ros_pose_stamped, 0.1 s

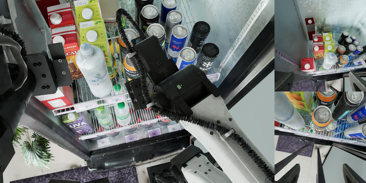R 217 -103 618, 45 2 -89, 17 -98 6, 74. L 238 108 828, 82 -12 -56, -12 -99 4, 94. Camera -17 -15 1210, 35 -8 -93, -23 -97 0
right_pose: {position: {x: 0.2165, y: -0.1027, z: 0.6178}, orientation: {x: 0.969, y: 0.092, z: 0.230, w: 0.011}}
right_gripper: {position: 0.0737}
left_pose: {position: {x: 0.2384, y: 0.1080, z: 0.8284}, orientation: {x: 0.882, y: -0.043, z: 0.467, w: 0.045}}
left_gripper: {position: 0.0940}

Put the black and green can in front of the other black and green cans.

right_pose: {position: {x: 0.2149, y: -0.1138, z: 0.6477}, orientation: {x: 0.962, y: 0.081, z: 0.259, w: 0.007}}
right_gripper: {position: 0.0747}
left_pose: {position: {x: 0.2424, y: 0.0987, z: 0.8144}, orientation: {x: 0.873, y: -0.045, z: 0.483, w: 0.051}}
